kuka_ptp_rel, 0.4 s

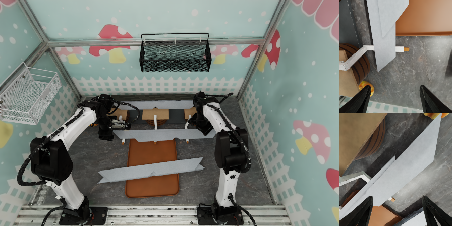R joints 9 113 96 -66 2 52, 402 -242 106, 12 -2 -99, -68 -73 -7, 77. L joints -13 104 89 -65 -2 79, 368 227 131, 17 0 -99, -99 0 -17, 78. Camera -119 -75 894, 63 0 -78, 0 -100 0

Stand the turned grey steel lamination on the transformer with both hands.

R: PTP_REL {A1 0.07, A2 0.18, A3 0.21, A4 -0.14, A5 0.21, A6 -32.61}
R: GRIP(77.7)
L: PTP_REL {A1 -6.97, A2 4.53, A3 5.86, A4 -1.72, A5 -1.65, A6 -7.24}
L: GRIP(78.0)
